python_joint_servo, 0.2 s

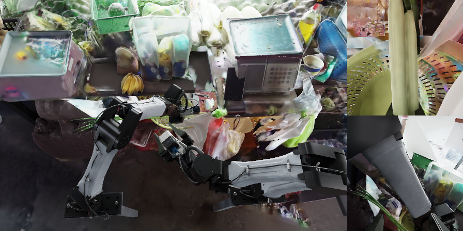R joints 81 77 30 51 47 -21, 179 28 161, 83 55 5, 52 -80 30, 53. L joints -40 138 91 -18 10 51, 384 -58 -145, 21 -41 -89, -97 2 -24, 18. Camera -83 10 751, 47 -3 -88, -7 -100 -1
right.servo_j([1.416, 1.350, 0.531, 0.895, 0.825, -0.359])
right.gripper.move(0.053)
left.servo_j([-0.706, 2.400, 1.586, -0.306, 0.176, 0.891])
left.gripper.move(0.018)

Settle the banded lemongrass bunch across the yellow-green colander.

right.gripper.move(0.052)
left.servo_j([-0.706, 2.393, 1.583, -0.317, 0.171, 0.894])
left.gripper.move(0.050)
